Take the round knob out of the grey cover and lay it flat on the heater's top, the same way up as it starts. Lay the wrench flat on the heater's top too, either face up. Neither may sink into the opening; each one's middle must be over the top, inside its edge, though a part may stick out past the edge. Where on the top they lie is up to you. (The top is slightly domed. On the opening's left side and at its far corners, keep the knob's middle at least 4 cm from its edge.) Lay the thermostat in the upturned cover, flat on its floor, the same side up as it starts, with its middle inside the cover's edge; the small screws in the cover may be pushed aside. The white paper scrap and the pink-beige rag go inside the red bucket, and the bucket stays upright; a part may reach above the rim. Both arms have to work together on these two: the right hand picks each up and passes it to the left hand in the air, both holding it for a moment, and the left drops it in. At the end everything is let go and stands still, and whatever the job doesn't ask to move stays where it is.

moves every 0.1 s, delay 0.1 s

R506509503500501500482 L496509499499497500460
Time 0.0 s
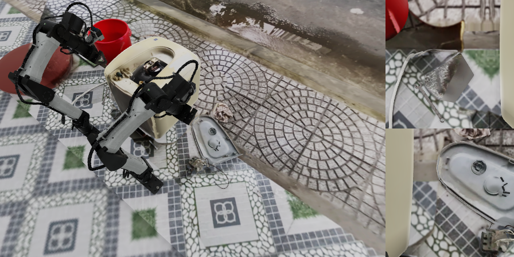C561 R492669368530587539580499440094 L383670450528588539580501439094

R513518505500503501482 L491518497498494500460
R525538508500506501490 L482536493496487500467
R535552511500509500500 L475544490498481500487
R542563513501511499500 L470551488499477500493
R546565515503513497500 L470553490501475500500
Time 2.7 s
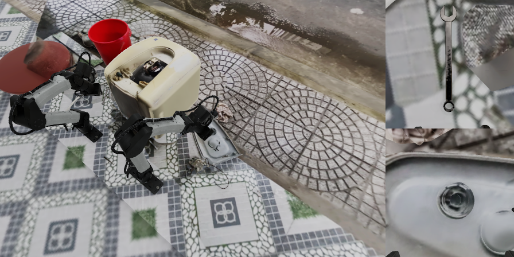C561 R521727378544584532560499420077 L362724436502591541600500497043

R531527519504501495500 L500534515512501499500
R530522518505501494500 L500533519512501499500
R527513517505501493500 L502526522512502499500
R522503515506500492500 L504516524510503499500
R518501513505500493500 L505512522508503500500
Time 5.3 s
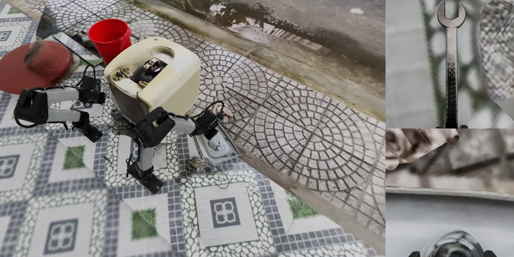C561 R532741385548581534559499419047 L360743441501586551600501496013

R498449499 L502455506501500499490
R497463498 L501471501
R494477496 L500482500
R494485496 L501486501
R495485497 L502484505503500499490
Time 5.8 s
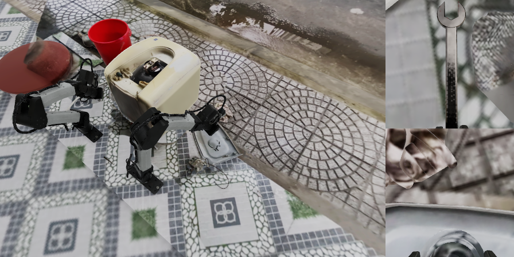C561 R533731385549580534559499419047 L360734441501587549600501496013

R497483498 L503482508504500498490
R498482499 L503482509505500498490
R499483500 L503483509505500498490
R500486501 L502489506504500499490
R500493501 L501495502
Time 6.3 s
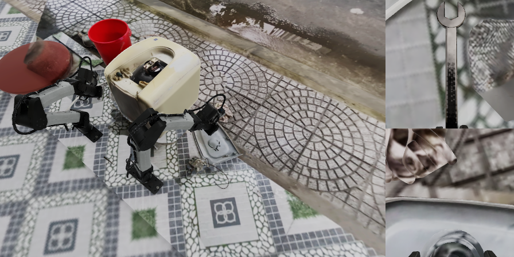C561 R532728385549580534559499419047 L361731442502586551600500496013

hold
R499502499
hold
hold
hold
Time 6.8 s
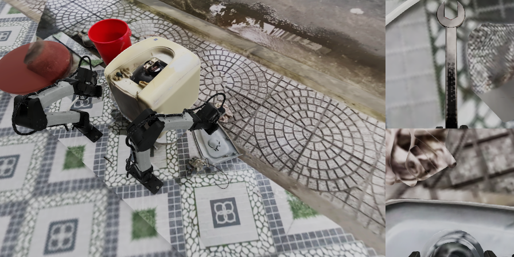C561 R532727385549580534558499419047 L361730442502586551600500496013

R498490501501499500490 L502490504501499498490
R496478502502499500490 L505481508501498496490
R490454502504499500490 L511460514503498493490
R485434503507498500490 L517447517503497490490
R478422502508498501490 L519438515501497487490
R471422501508497502490 L520437510499496485490
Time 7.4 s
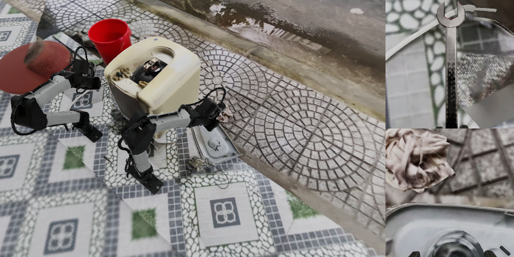C561 R531712384552577537558500418047 L364714448507581558600494497013

R464429501507495504490 L521439503497497485490
R460435502507494506490 L521440498496498485490
R460438503507493506490 L523441494496501486490
R460437504508493505490 L524441491497502487490
R456437506508491504490 L528442488499506490490
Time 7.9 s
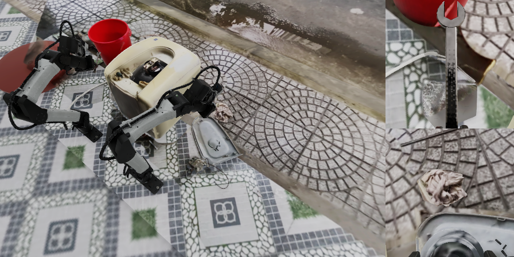C561 R521674384554569548560508420047 L373679453522573565597474497013

R452438507508490503490 L530443487501509492490
R446442510507487502490 L535446487503513496490
R441446512506485500490 L539448487506516499490
R435454517503481499490 L546453485508520502490
R431460522501479497490 L548456484510522504490
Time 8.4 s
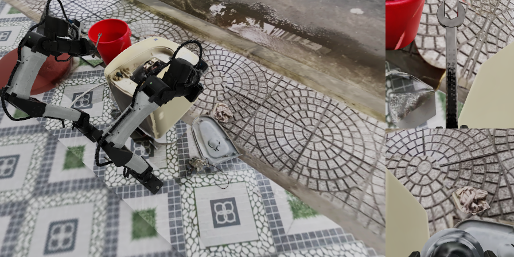C561 R505648388551560561570513429047 L386653447540564566592467477013

R428478527493477498490 L552465481510523508490
R428494529485477499490 L557472480510524510490
R446518527479482500490 L558492480507523519490
R464540524474488501490 L556508483506520526490
R483552516474494501490 L542523490503513528490
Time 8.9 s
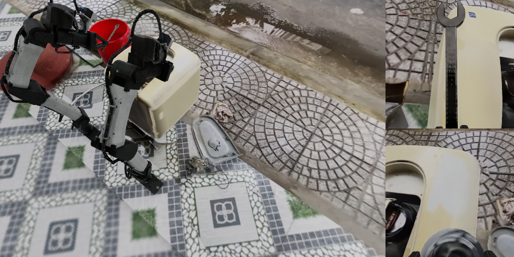C561 R475633398533559574588508454047 L410637435559559555577478441013

R491548512478496501490 L526532497500507527490
R498538508484497500490 L510535503498502523490
R501535509488498500490 L504532505496501520490
R502534510489498501490 L502529504495500516490
R501530510491497501490 L503527505495500513490
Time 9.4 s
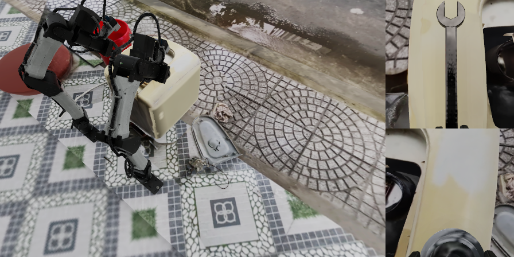C561 R471646400529573561590502456047 L420645432548574546573495432014

R500518510495497500490 L502524504495500511490
R500515510496497499490 L503520504496500509490
R501512510497497499490 L504517504497500507490
R501511510498497499490 L505513504498500505490
R500510510498497499490 L504510504499500504490
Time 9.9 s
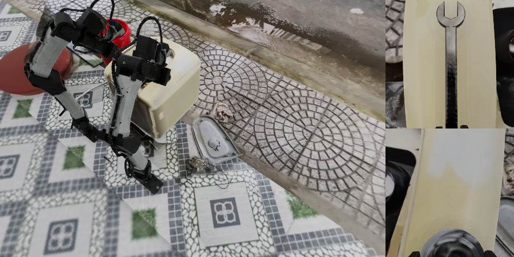C561 R471649400528576558590501456047 L420650432542580543573498432014

R500510510498497499490 L505510504499500504490
R501506510 L505510504499500503490
R501503509 L505510504499500503490
R501502507 L505509504499500503490
R501503506 L504508504
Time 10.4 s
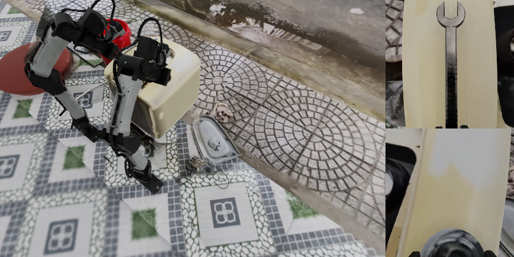C561 R471651401528577558591499458047 L420651432541581542573499432014

R500504505 L503506503
R500504503 L500503502
R500503501
hold
hold
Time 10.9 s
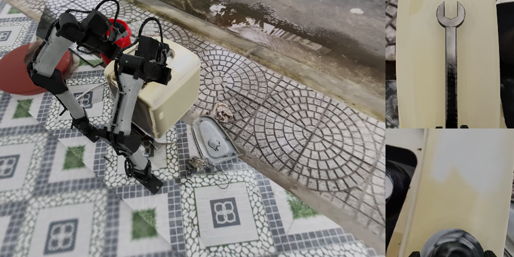C561 R471652403527577558591499459047 L421653432539582541573500432014

hold
R500499499500501500524 L499499500500500500524
R500499499500501500524 L499499500500500500524
R500499499500501500522 L499499500500500500519
hold
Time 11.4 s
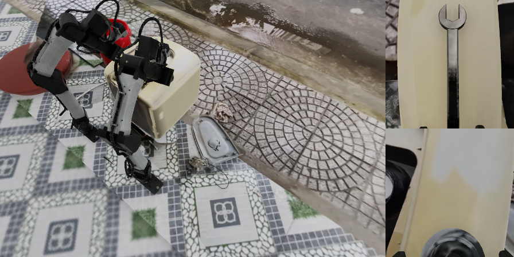C561 R471652403527577558591499459069 L421653433539582542573500432036

hold
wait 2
R500489498503501499500 L499489498504501496500
R499479497506500498500 L498479497508501493500
R499463492512504501500 L498460493514503484500
R499454487517507504500 L498442489519506475500
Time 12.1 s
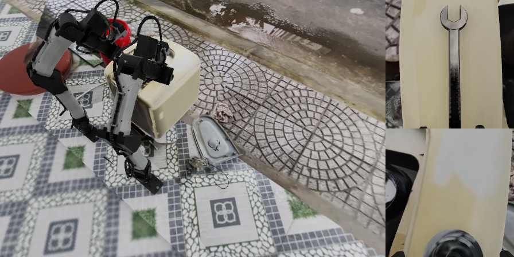C561 R471648403528574560591499458069 L421652433540581543573500432036

R501464483519512514500 L506440484517515470510
R502480481519515523500 L514443482514523468510
R505489475520519529500 L525452480512531470506
R506489473522520531500 L533457478512536471500
R512494464520525527500 L535457475515538472500
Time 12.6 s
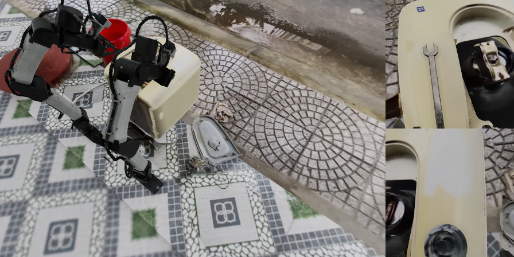C561 R475641397529568568579523443069 L420637427569558543557492418045

R519501457516529524500 L533453472518539472500
R524518453508531521500 L526453472518534475500
R528530452503532519500 L520455475517529477500
R527543455498531520500 L513464480513521483500
R525549457496530520500 L507473485509514487500
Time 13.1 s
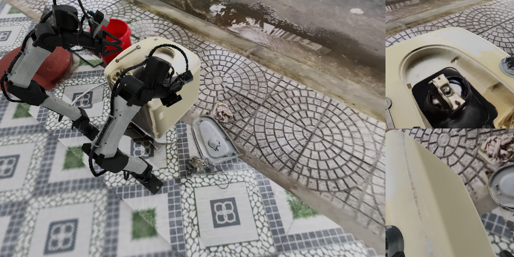C561 R487649378538571559539545420069 L429629421591536520523494403046

R521553457495529520500 L503478489507509491500
R516555455494529520500 L501483491505506493500
R513556454494529520500 L500484493504504494500
R511556454494530519500 L500485494503504494500
R511558454493530520500 L499486495503503494500
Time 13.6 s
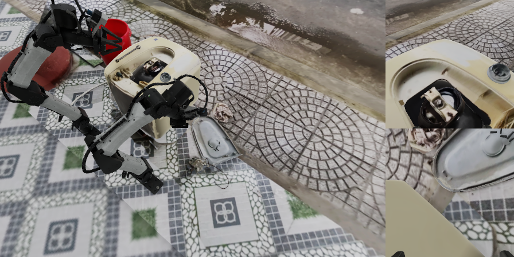C561 R497674362534588534492539408069 L430626419594530514515497401046

R512559455492531520500 L499489496502502496500
R515560458491531520500 L499494498
R517566460489531521500
R514567460489529522500 L501502501
R510564459489529521500 L501502501
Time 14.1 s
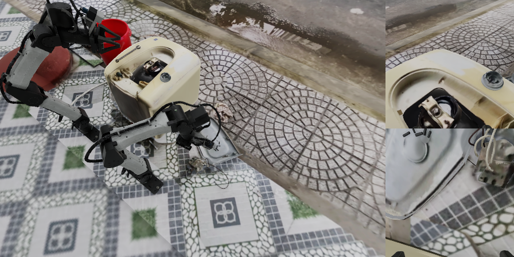C561 R503699345516598512448519417069 L430623418596525512513499401046

R504550465491524517500 L501502501
R499538471492519513500 L501502501
R495521482494512508500 L501502501
R493511488496507506500 L501502501
R491505491497504505500 L501502501
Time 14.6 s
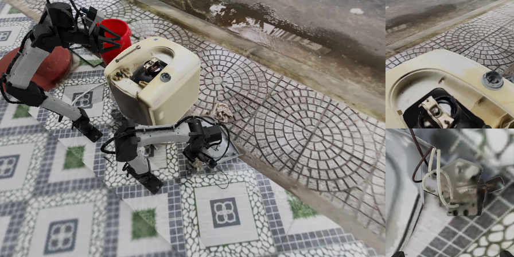C561 R508716335502600501427502431069 L430623418596525512513499401046

R490505492498503505500 L501502501
R490505492498502505500 L501502501
R489505492498502505500 L501502501
R490504493498502505500 L501502502
R491502495498501504500 L500502502
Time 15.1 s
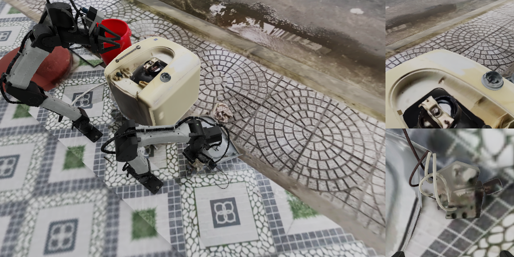C561 R507716334502600500426501433069 L430623418596525512513499401046

R492501496499501504500 L500501502
R492501497499500504500 L501501501
R493501498499500503500
R494501499
R496501500
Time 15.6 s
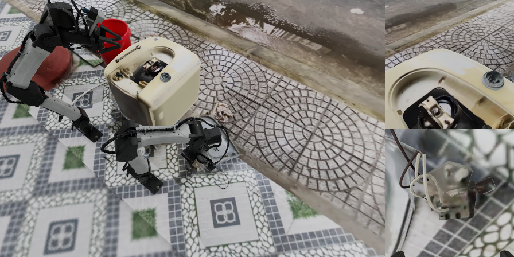C561 R506717333499600499425499434069 L430623418596526512513499401046

R499500500
hold
hold
hold
hold
hold
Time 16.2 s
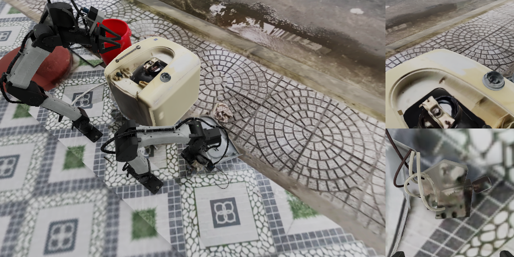C561 R505717333498600499425498434069 L430623418596526512513499401046

hold
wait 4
R499510501
R498521502
R496540504
R500551506501500497500
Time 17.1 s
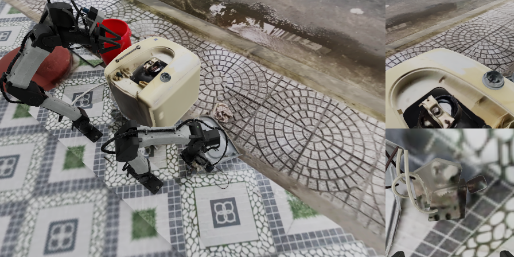C561 R503721332495600498425494434069 L430623418596526512513499401046

R506547508502500495500
R512538509502500493500
R517527509503501491500
R516522509503501492500
R514517507502500493500
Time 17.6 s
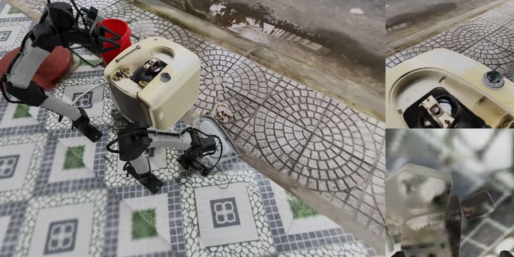C561 R499737332493600497425493434069 L430623418596526512513499401046

R512516507502500495500
R511516507502500495500
R511516507502500495500
R511516507502500495500
R511515507502500495500
R511516507502500495500
R511515506502500495500
R511515506502500495460
R511516507502500495460
R507515503500500497460
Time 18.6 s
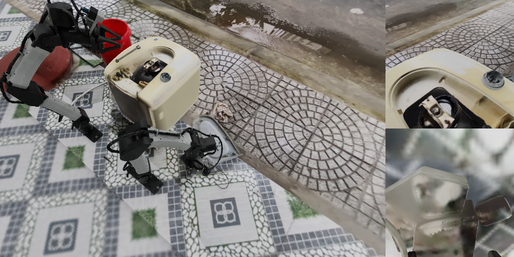C561 R503738335499600501426500433031 L430623418596526512513499401046

R498514497498501501469
R497514496498501501477
R500500500500500500500
R500500500
hold
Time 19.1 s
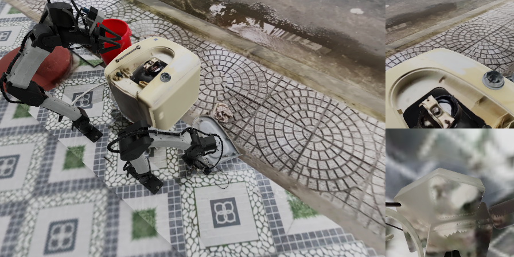C561 R503738335499600500426499433000 L430623418596526512513499401046

hold
R500489500
R500478500
R501465500500492500500
R503453500500484499500
R505459499501473498540
R501470497501464498540
R499480496501458498540
